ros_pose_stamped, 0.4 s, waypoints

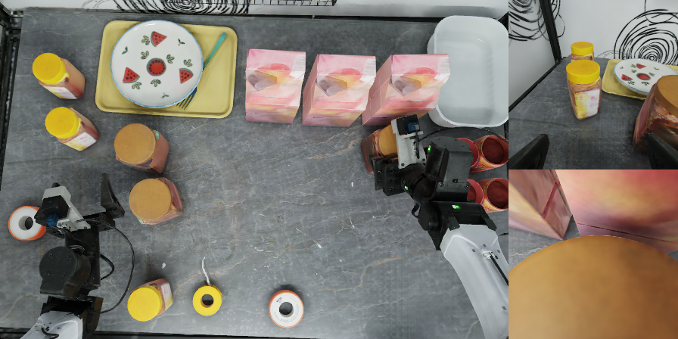R 436 -284 59, 56 17 -81, 25 -97 -2, 72. L 356 323 109, 95 21 -23, 22 -98 3, 90. Camera 277 3 865, 15 -1 -99, 2 -100 1
right_pose: {position: {x: 0.4360, y: -0.2839, z: 0.0593}, orientation: {x: -0.945, y: -0.118, z: -0.301, w: 0.050}}
right_gripper: {position: 0.0719}
left_pose: {position: {x: 0.3558, y: 0.3227, z: 0.1085}, orientation: {x: -0.778, y: -0.095, z: -0.618, w: 0.057}}
left_gripper: {position: 0.0900}

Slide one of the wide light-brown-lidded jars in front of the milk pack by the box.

right_pose: {position: {x: 0.4421, y: -0.2904, z: 0.0594}, orientation: {x: -0.947, y: -0.115, z: -0.297, w: 0.045}}
right_gripper: {position: 0.0701}
left_pose: {position: {x: 0.3557, y: 0.3227, z: 0.1085}, orientation: {x: -0.778, y: -0.095, z: -0.618, w: 0.058}}
